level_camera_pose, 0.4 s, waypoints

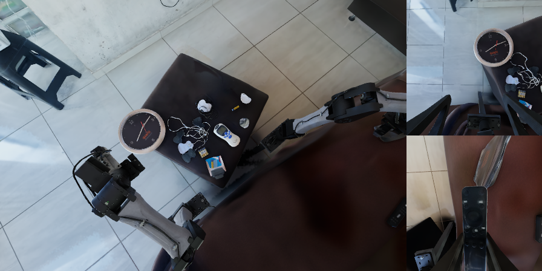R 798 759 240, 30 95 3, 54 -15 -83, 34. L -286 666 48, -29 90 34, 76 1 64, 92. Camera 963, 0 97 25, 100 0 0
R699690310530595503554485417034 L428667262471590534576501564092

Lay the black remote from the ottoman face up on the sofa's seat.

R733690281550587500542476412027
